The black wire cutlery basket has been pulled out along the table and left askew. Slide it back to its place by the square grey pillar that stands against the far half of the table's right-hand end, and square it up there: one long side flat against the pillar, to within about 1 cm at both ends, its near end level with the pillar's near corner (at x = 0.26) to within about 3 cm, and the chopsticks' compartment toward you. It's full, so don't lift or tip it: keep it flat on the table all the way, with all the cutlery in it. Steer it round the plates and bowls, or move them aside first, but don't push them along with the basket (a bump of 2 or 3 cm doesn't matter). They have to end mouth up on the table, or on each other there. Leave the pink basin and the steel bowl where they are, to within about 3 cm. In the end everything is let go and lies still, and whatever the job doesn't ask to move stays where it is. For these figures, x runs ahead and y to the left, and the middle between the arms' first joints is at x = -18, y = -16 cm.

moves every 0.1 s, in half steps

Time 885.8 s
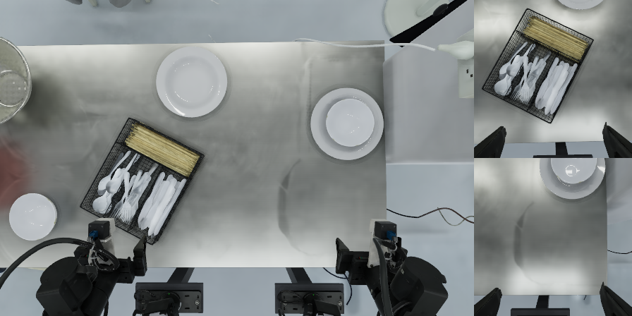C588 R568668210500589545600500499092 L433667210502587549600499497092

R502508506502506503460 L493510507498500501460
R503518512506514506460 L486518514497502502460
R507540529516532513460 L464542536493506504460
R511554538524548522475 L444560556493510507477
R514574546528564534487 L428584572487516509490
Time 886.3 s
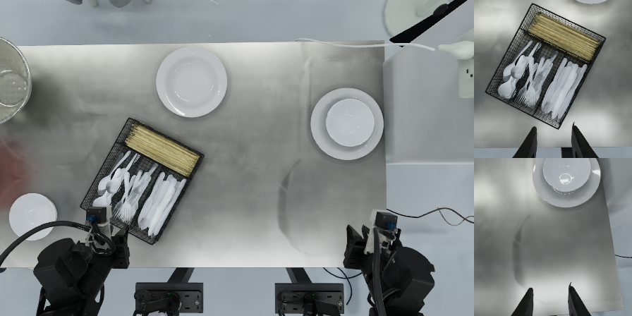C588 R569677217502584554599507486030 L426674216500590544600501497031

R515588552532574544500 L424596577486524507500
R519600554533578553500 L420602582486530507500
R520602552533580560500 L420602582487534506500
R521602553534578566500 L420598586489536505500
R521600553536576569500 L418588590492538503500
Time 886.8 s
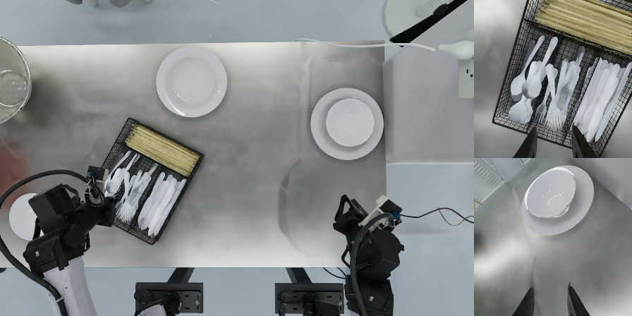C588 R572698232507567574577544454029 L409700232503596529598502483031

R522606555535570575500 L417576599499542503500
R521618553533568579500 L415570600501542502500
R521618551531562583500 L427558589504540499500
R522616548532558584500 L439550574504538499500
R521598539528550578500 L459526554506530498500
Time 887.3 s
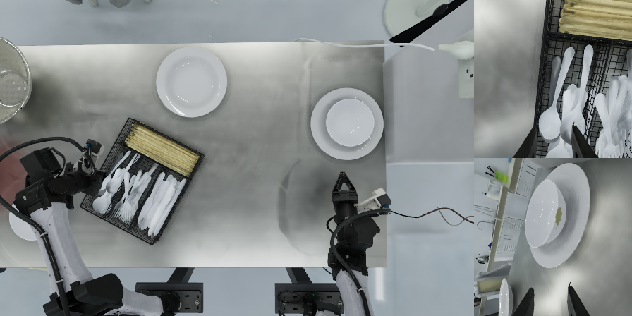C588 R576719246510545589528584454029 L393718247510597521593499462031

R519588528523542571500 L471510543509524499500
R515560519516532554500 L484494530509516499500
R513540513512524540500 L491488523510510501500
R511520505507516524500 L494488516509506499500
R509508503504510514500 L496488515509504499500
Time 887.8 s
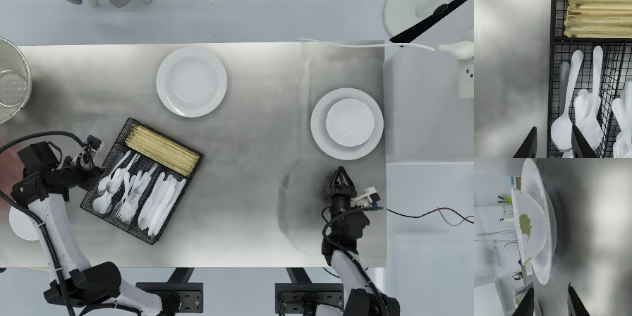C588 R577729249511540591497592460029 L391720250511597520589499455031

R508502502502508506500 L496488515509502499500
R508500502502506503500 L494488513508502497500
R508500502501506502500 L496488512506502498500
R508500502 L496494508
R508500502
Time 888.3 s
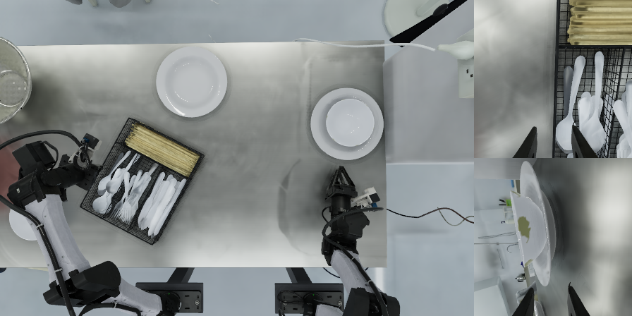C588 R577730249512539591494592461029 L390718252511597524589501454031

R506500501 L502504499
R504498502
hold
hold
hold
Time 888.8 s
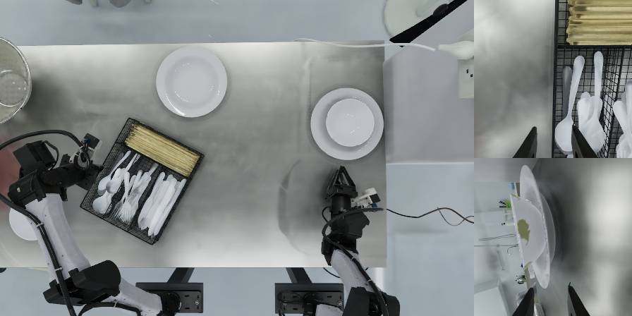C588 R578730249514540591493592461029 L390718252512597523589500454031

hold
R508504526504500499500 L502526503
R516512549511500498500 L503550508500498500500
R518518567508500497500 L507576507
R516518568 L516588502495498496500
R510502548 L518568498493498497500
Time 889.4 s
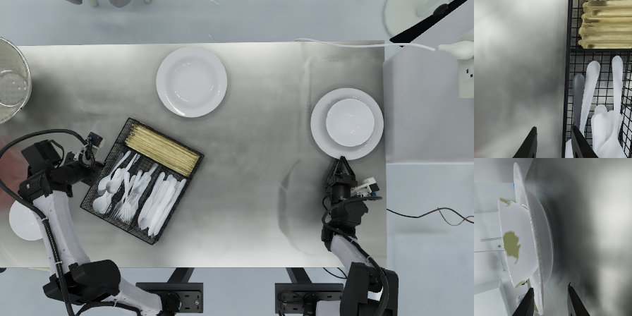C588 R580735258514537592494593463029 L389727254511596526589503454031

R506494527 L518544491492496496500
R503490515 L513522491495496496500
R503490512 L511514495
R503490512 L512514497
R502490511 L512514497
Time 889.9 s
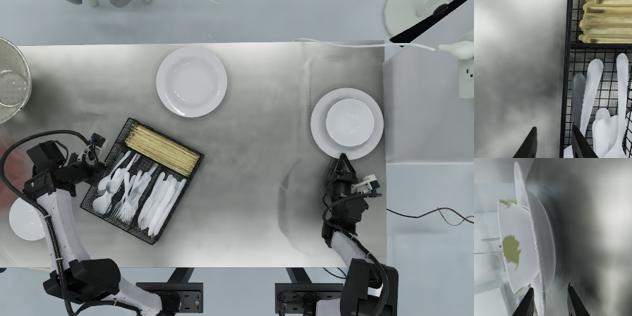C588 R581735260514536592494593464029 L389730254511596524589501455031

R501492509 L511510498
R501498504 L509506499
R501488504502500499471 L507502500500500500470
R499480503502500499471 L506498501500502500470
R499472503504500499492 L501494502501502502491
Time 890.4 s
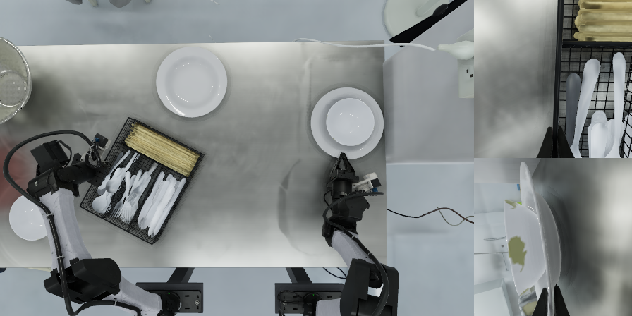C588 R581733261514535593494594465004 L390732253512596523589499455003

R500468500 L500494500
R502472492502498499500 L507474503505502504500
R502478484502496499500 L512454504508504504500
R506482462502490499497 L532456505508510504498
R508486440502486499497 L553456503506516506498
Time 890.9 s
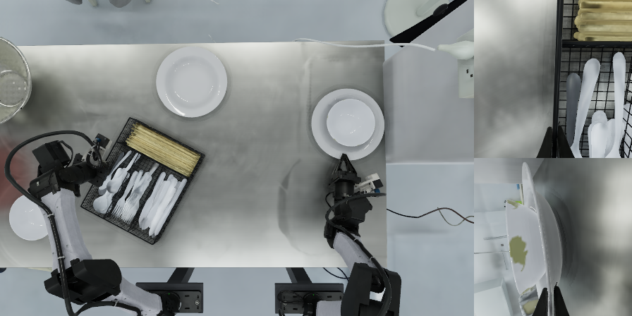C588 R582732259513535593494594465004 L392732253512597523589500454003

R512490410501480497497 L580458505506524506498
R510496395499474498497 L596458504508530504498
R505500381498470497497 L605458503508534504498
R499502379498466497497 L606458504509536503498
R490502377499462498497 L607456506508536502498
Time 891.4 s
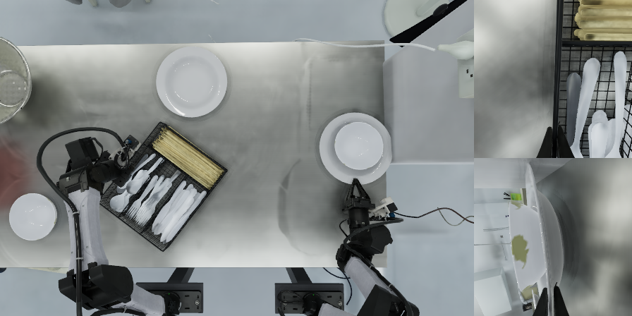C588 R590731239505535594498594465004 L412732253515597519579500439003

R486504377499460498497 L608456508510536501498
R481504378499460498497 L609468509507536500498
R480506376499460498497 L608478508505536497498
R480504386501464497497 L609474516508534497498
R474498400504464492497 L608470522509534496498
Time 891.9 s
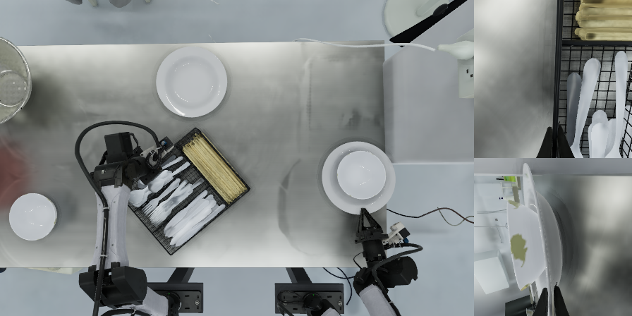C588 R595731216489538592502593462004 L434732255518597515564500423003

R469498417507468493497 L610470525508534494498
R475494433509470489496 L609468531508534494498
R482498444509476489496 L609466538510534493498
R488500450508480487496 L610468540511532491498
R491500453508484487496 L609466541511532491498
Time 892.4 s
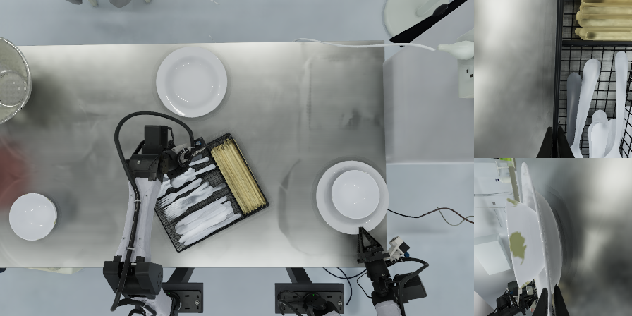C588 R593731202476537590503593463004 L455732258521597511547500412003

R497502456507484486497 L607466542511534491498
R499502455506486484497 L595470538509530489498
R503504455505486482497 L584476533509528489498
R505508456504486481497 L562484524507520488498
R506512458504486481497 L544490516505516489498
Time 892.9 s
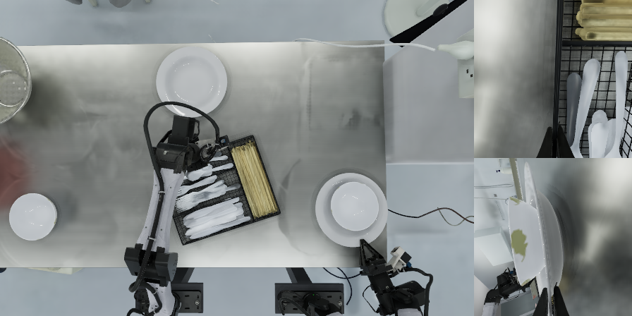C588 R594731193470534589502594465004 L470732262522597508533500406003

R502512467503488479497 L532490512505512489498
R501514476501490480497 L525490512505510489498
R497510485500492486497 L524490511503510491498
R496510491497494492497 L524490511503510491498
R494510492497496495497 L524490511505510489498
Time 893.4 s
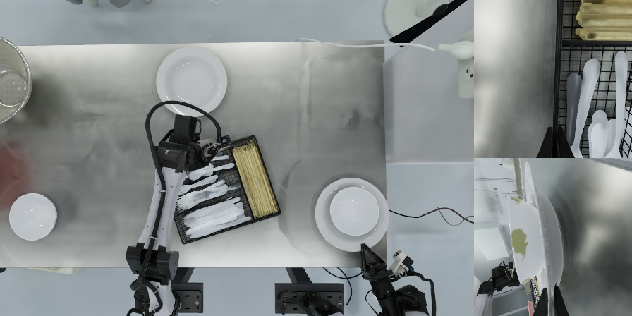C588 R595731190470533589510594468004 L470732263522597507532500405003

R494508492495496496497 L523490509505510489498
R496508493495498496497 L520490508503508491498
R496508493495498496497 L519490507503508491498
R494508494494498499497 L516490506503506491498
R494508494 L511492505503504493498
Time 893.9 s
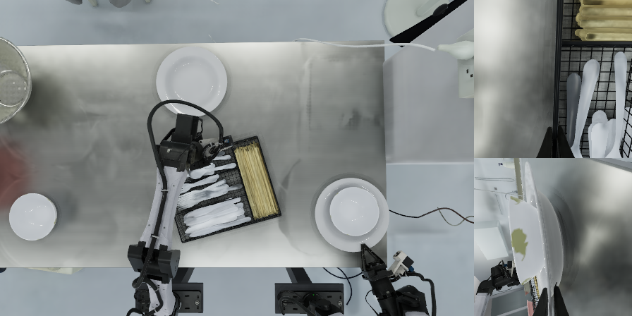C588 R595731190470533589510594468004 L472732263524597507529500404003

R494508494 L508492504503502493498
R494508494 L505492504
R494508494 L504492502
R494508494 L501492502
R494506494 L498492501
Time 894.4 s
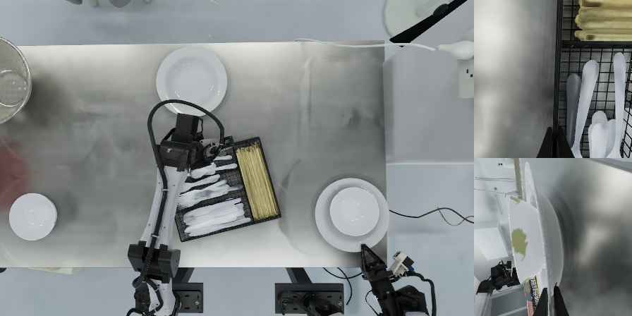C588 R595731190470533589510594468004 L473732263527596507527500404003

R492506496 L498494501
R495506496 L498494501
R495506496 L497494499
R493506497 L497494499
R496506498 L497494499
R496506498 L497494499
R494506499 L497494499
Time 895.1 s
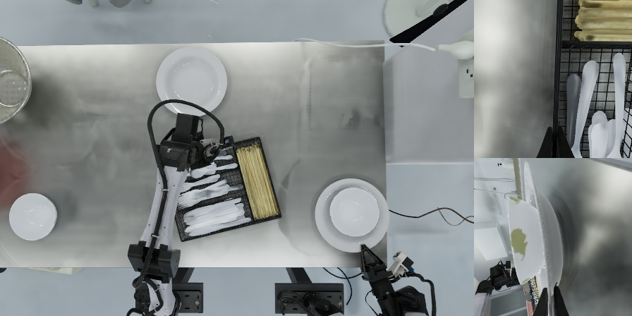C588 R595731189470534589511594468004 L474732264527596507527500404003

R496504498 L497496499
R494504499 L497496499
R496504498 L497496499
R496504498 L499496498
R497504499 L499496498
R497504499 L499496498
R497504499 L499496498
R497504499 L499496498
R497504499 L499496498
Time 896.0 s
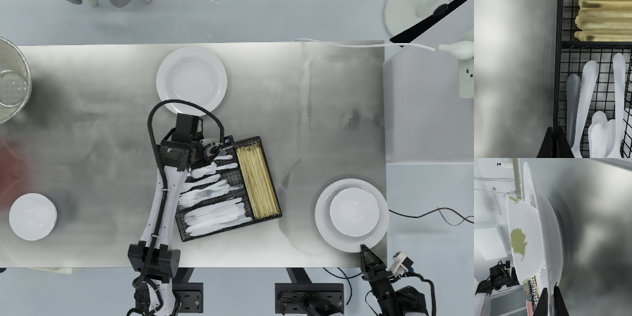C588 R595732189470534589511594467004 L474732264527596508528500404003

R497502499 L499496498
R499502498 L499496498
L499496498
R499504498499498498529 L497494499500500500522
R499506498499498498529 L497494499500500500522
R508490509513504501518 L493498500501500504514
R517474518523510502500 L483518499499502513500
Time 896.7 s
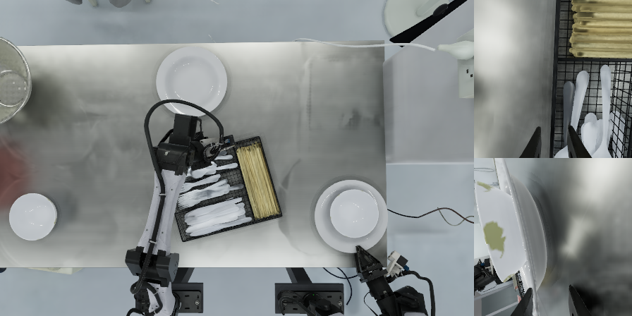C588 R592737186466545582515589457031 L476727264533594510529500404023

R521468510524512503500 L479520497496502515500
R523464499524512503500 L477508498497502514500
R534456480524512503500 L474460500503500512500
R553448465526512495500 L472420504509498511500
R561426479528510470500 L455408494514484510500
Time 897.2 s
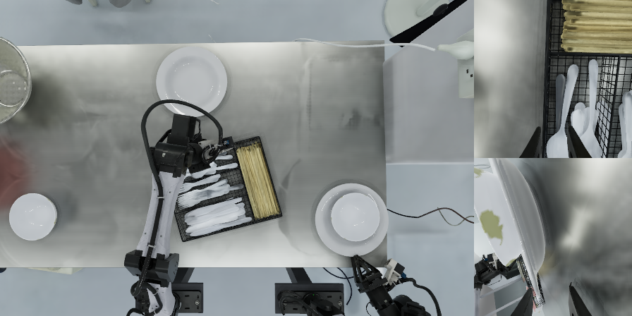C588 R590735178460545580508588454031 L475720261531595508529498404023

R561408498528506445500 L438410486518468512500
R538392525528490426500 L413430459515452512500
R522384541527474415500 L400458444511442512500
R494392559531454420500 L404492439502442511500
R471400572533440427500 L414512447498446511500
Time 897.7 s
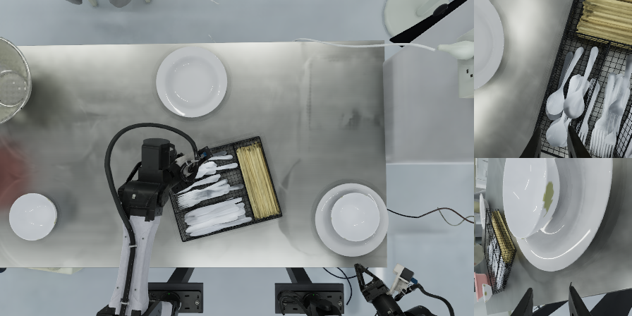C588 R588724176463562569551576460031 L463704254527592527552510415023

R455414580537430440500 L432526463495458511500
R442418586538424449500 L447532475493468512500
R430424590541420461500 L461530488493480512500
R420428594542418470500 L470524494495486511500
R408434597543416478500 L473518499498492511500
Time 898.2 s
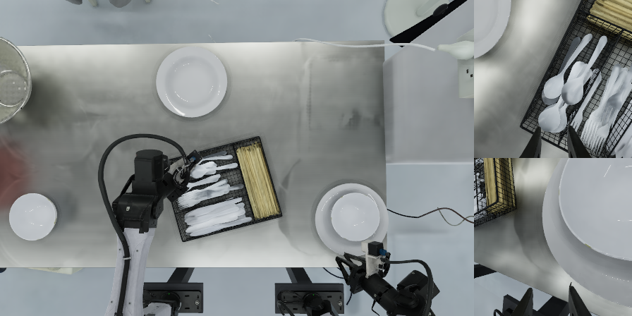C588 R572718185451578538587547515031 L458706248521593530565509425023

R398436599544414483500 L476516499498494511500
R387440601546416489500 L476516499498494511500
R378442602544416495500 L477514501498494511500
R365448601537418502500 L479514502498496508500
R354456599532418505500 L487510502499498506500
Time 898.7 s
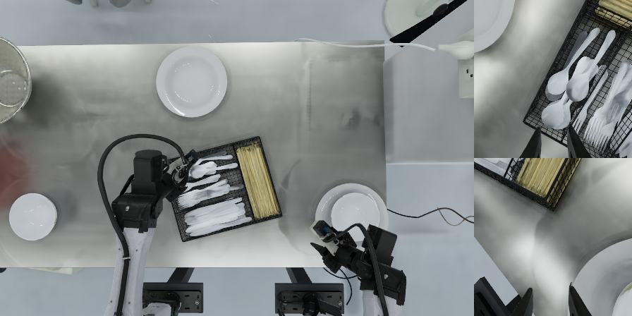C588 R552716199454588514565523573031 L455707248517594530567511427023

R345464596528420510500 L493508500
R340466592527420511500 L497506499
R333470589523422513500 L500506500
R328474585522422514500 L502504499
R326480582518424517500 L502504499
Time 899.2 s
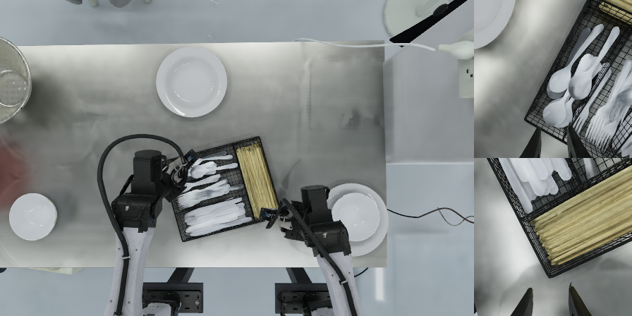C588 R530718214464593500522509597031 L454707248516594530567512427023

R326484574514426517500
R342486559509436521500
R357486545504444521500
R386480527500460526500
R403478516497470528500
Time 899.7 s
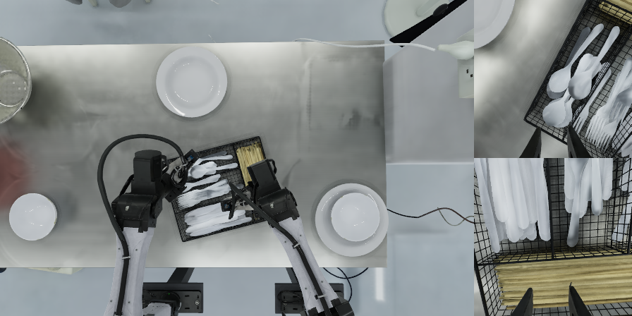C588 R508722230477597496479499598031 L454708248516594530567512427023

R423474500492482532500
R432474495492488534500
R436474487488492537500
R435474485488494537500
R435474485487496538500
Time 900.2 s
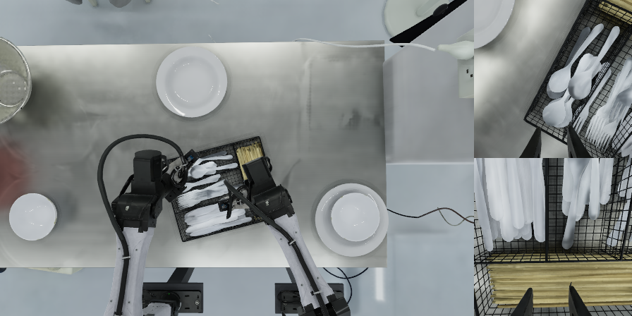C588 R507722231479598497474498597031 L454708248516594530567512427023

R435474485487496538500
R437476484487496538500
R441480479485496536500
R450482478485496532500
R455484479486498529500
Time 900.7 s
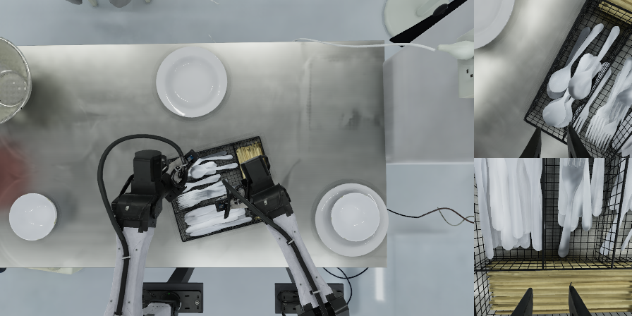C588 R504720231473596495473497596031 L454708248516594530567512427023

R462486482489498527500
R468488485490498521500
R475490488492500517500
R480492492494500513500
R486494493497500509500
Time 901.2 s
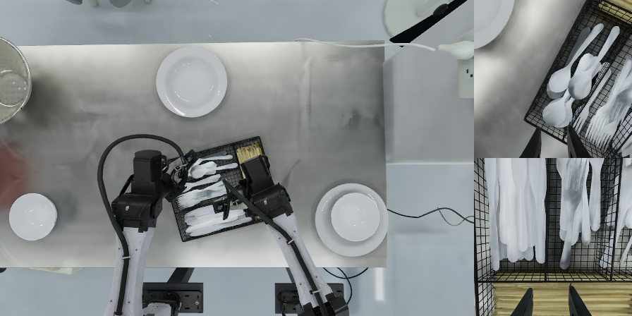C588 R500719230465593491473499596031 L454708248516594530567512427023

R492496496497500507500
R498498497
hold
hold
hold
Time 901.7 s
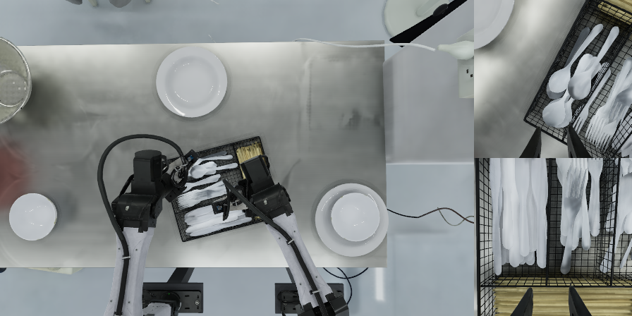C588 R499718229463592490473499596031 L454708248516594530567512427023

R504502499
R504502499
R504502499
R504502499
R504502499
R504502499
R495526496
R488552493
R483570492
R480576487
R485558488495500496500
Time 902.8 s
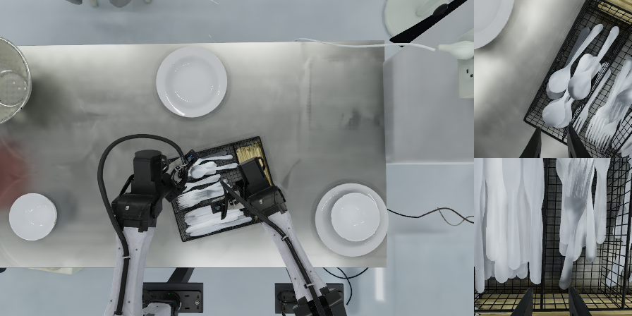C588 R497727229462592492472497596031 L454708248516594530567512427023

R495538489494502494500
R497520495
R497512499
R499514498
R499512498
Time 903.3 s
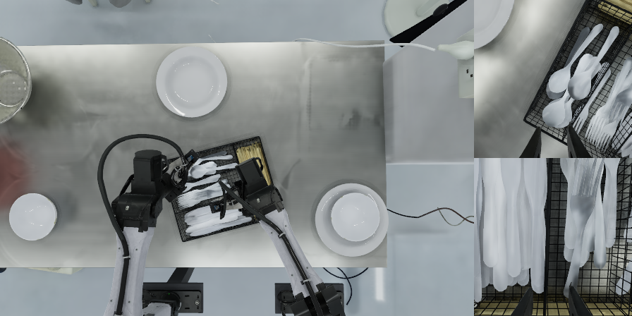C588 R496730228463592490472499596031 L454708248516594530567512427023

R499512498
R499510498
R500508500499500498468
R502504499499500498468
R500500500500500500490
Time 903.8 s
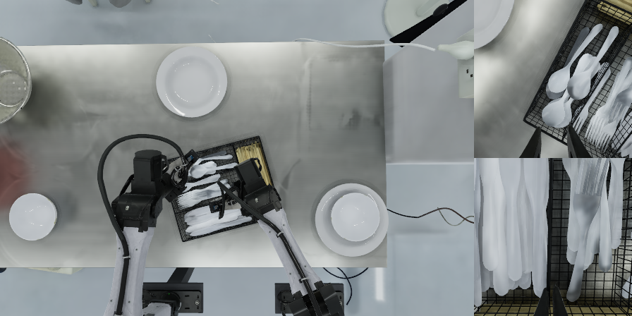C588 R496731227464593490473500596002 L454708248516594530567512427023

hold
R505486504504504502500
R508472509507506503500
R525472512507516503498
R540474517507524503498
R562474521507536503498
R580474531507546503498
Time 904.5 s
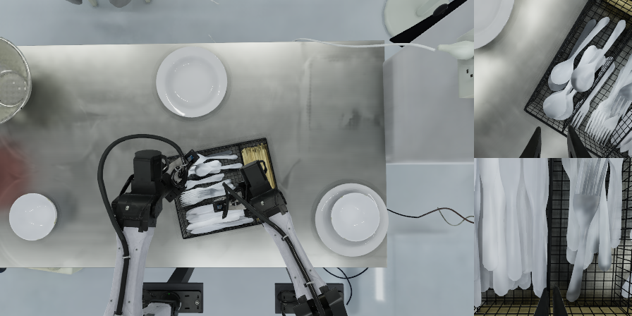C588 R498731227462592492479499598002 L454708248516594530567512427023

R592474537506554501498
R594472541506556501498
R588470545506558501498
R585470549504558499498
R580474560504558499498
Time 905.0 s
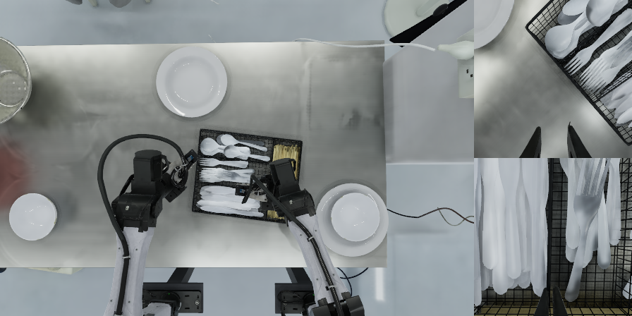C588 R515731234461592505514500599002 L454708248516594530567512427023

R579478568503560498498
R576476575503560498498
R570474581504560499498
R569474589506562501498
R567472594506564501498
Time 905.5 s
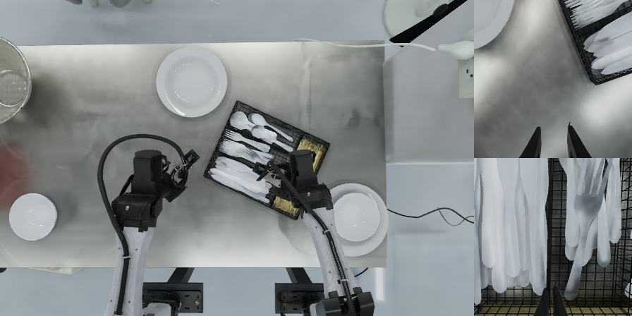C588 R526731245466592517544500590002 L454708248516594530567512427023

R570472595506564501498
R572474594506564501498
R577474588506562501498
R584474586506562501498
R589474583507562503498
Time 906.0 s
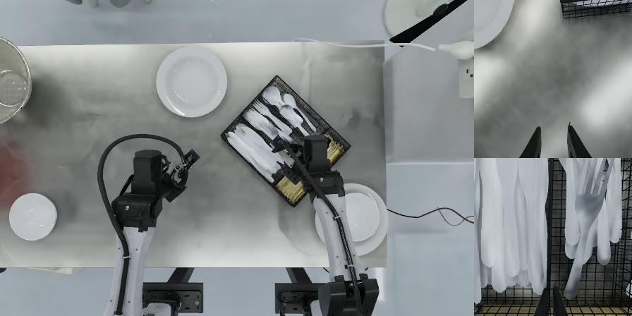C588 R537731259473593527571500570003 L454708248516594530567512427023

R594474580507564503498
R597474575507562503498
R599472573507562503498
R601472572507562503498
R601470570506562501498
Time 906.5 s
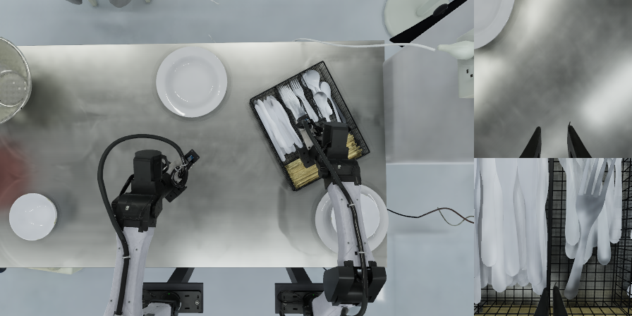C588 R552731271483592535590500543003 L454708248516594530567512427023

R600470568506562501498
R597470567506564501498
R599472562508562502498
R601472558508560502498
R598474543508548502498
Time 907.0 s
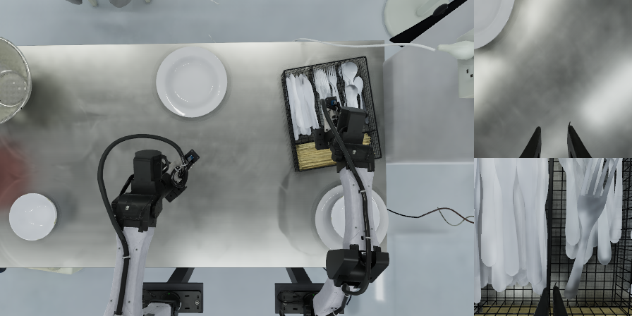C588 R566731282495592538599500513003 L454708248516594530567512427023

R594476534507536500498
R588480521507526500498
R584484514504518499498
R577490507504512499498
R572494503503510501498
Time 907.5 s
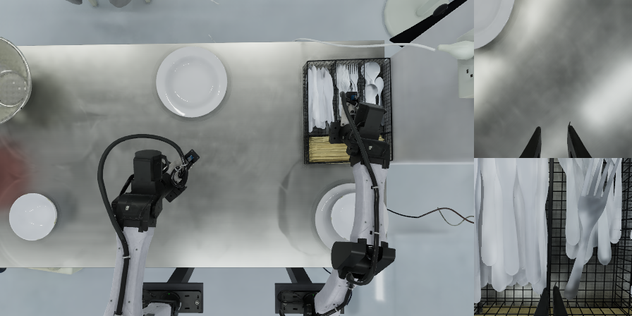C588 R577731285499592539600500502003 L454708248516594530567512427023

R556494501503506501498
R545494503502506499498
R527494501502506499498
R508494502502506499498
R507494500
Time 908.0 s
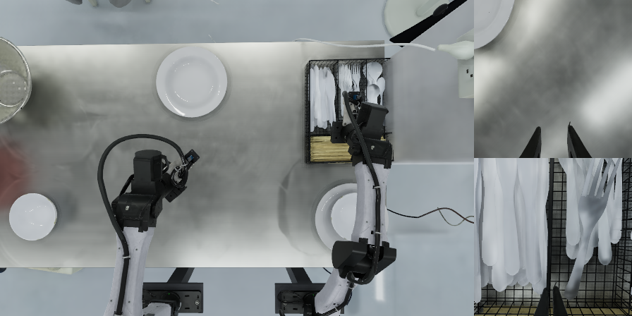C588 R578731285499592539600500502002 L454708248516594530567512427023

R509494499
R512494499
R513494498502506499498
R513494498502506499498
R512494499
R509494499
R509494499
R509496499
R509496499
R509496499
R509496499
R507496500
